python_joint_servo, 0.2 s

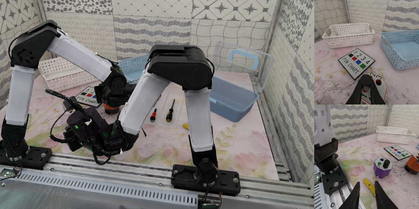R joints 101 100 38 39 47 15, 47 117 128, 60 75 -28, 79 -62 2, 28. L joints -64 113 71 -58 -72 -101, 287 89 126, 82 47 -32, 50 -87 0, 16. Camera -486 -237 638, 80 13 -59, 16 -99 0
right.servo_j([1.761, 1.740, 0.663, 0.687, 0.815, 0.254])
right.gripper.move(0.028)
left.servo_j([-1.113, 1.973, 1.239, -1.015, -1.261, -1.766])
left.gripper.move(0.016)

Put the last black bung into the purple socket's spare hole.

left.servo_j([-1.109, 1.981, 1.217, -0.972, -1.264, -1.752])
left.gripper.move(0.000)
